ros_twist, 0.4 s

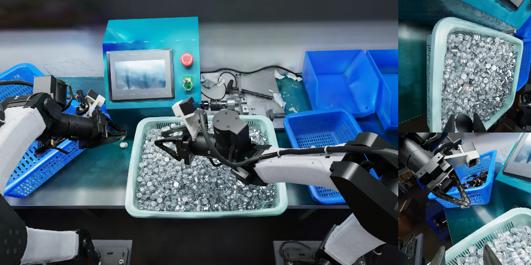R 261 104 237, 26 95 -16, 85 -31 -42, 35. L 291 228 208, 28 -64 -72, 8 -73 68, 17. Camera -73 -1 779, 54 2 -84, 1 -100 -2

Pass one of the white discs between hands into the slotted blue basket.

right_twist: {linear: {x: 0.000, y: 0.000, z: 0.000}, angular: {x: 0.00, y: 0.00, z: 0.00}}
right_gripper: {position: 0.036}
left_twist: {linear: {x: -0.031, y: -0.106, z: 0.033}, angular: {x: -0.39, y: 0.24, z: 0.06}}
left_gripper: {position: 0.013}
